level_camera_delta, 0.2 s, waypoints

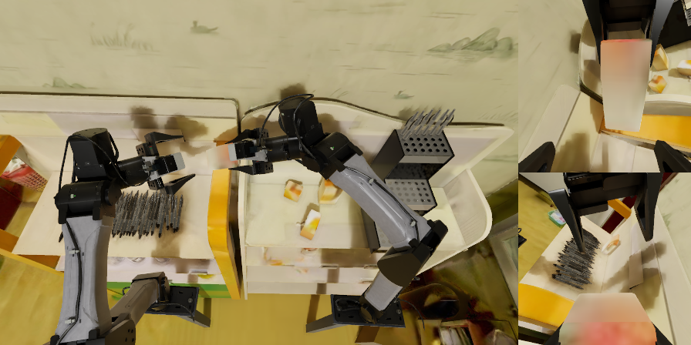R -51 520 381, -92 38 9, -15 -55 82, 54. L -164 517 372, 78 30 56, 27 64 -72, 91. Camera 910, 2 84 54, 100 -2 0

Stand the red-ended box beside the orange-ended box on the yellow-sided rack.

R477490496506489503460 L518513498491504503501
